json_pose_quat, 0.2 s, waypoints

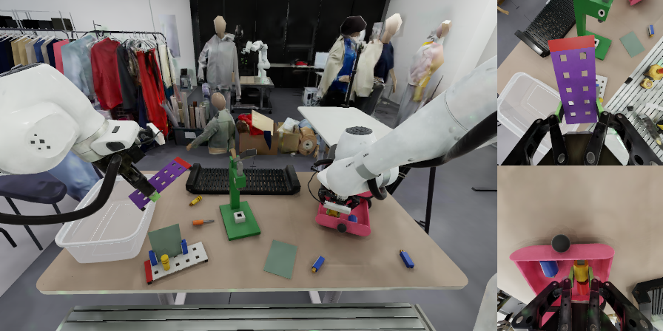R 503 -329 34, 13 -5 -99, 41 91 1, 30. L 368 256 224, 30 -30 -91, -71 -71 0, 71. Camera -118 11 589, 86 -3 -50, -2 -100 2
{"right": {"position": [0.503, -0.329, 0.034], "rotation": [0.071, 0.209, 0.975, -0.013], "gripper": 0.030}, "left": {"position": [0.368, 0.256, 0.224], "rotation": [0.083, 0.902, -0.374, 0.200], "gripper": 0.071}}

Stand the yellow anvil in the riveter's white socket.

{"right": {"position": [0.503, -0.330, 0.036], "gripper": 0.001}, "left": {"gripper": 0.031}}
